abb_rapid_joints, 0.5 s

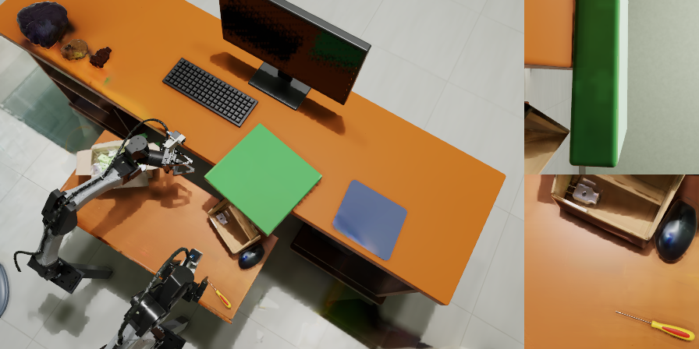R joints -12 77 99 -83 -7 -10, 278 -269 318, 50 1 -86, 1 -100 -1, 93. L joints -14 135 109 16 56 -84, 569 -50 221, 34 -94 -10, 8 -8 99, 93. Camera 358 -466 1540, 23 13 -96, 51 -86 0
T_ROB_R: MoveAbsJ [-12.1,76.6,99.3,-83.2,-6.7,-10.5], vmax, fine, tool0;
T_ROB_R: g_MoveTo 93.2;
T_ROB_L: MoveAbsJ [-13.7,135.1,108.6,16.3,56.2,-84.2], vmax, fine, tool0;
T_ROB_L: g_MoveTo 93.2;

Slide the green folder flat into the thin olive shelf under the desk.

T_ROB_L: MoveAbsJ [-14.9,139.4,113.9,18.3,57.6,-86.1], vmax, fine, tool0;
